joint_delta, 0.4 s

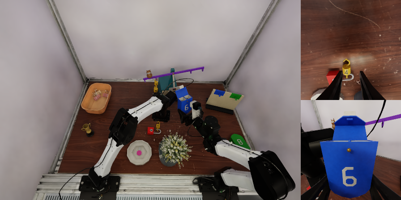R joints 23 71 22 44 -4 0, 347 -143 196, 89 45 -11, 45 -89 0, 70. L joints -43 131 114 -66 -2 -35, 348 -16 59, 12 -5 -99, -14 -99 3, 39. Camera -147 63 894, 62 -1 -79, 0 -100 2

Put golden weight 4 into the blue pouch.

R501501499502493499490 L507507503455515496501
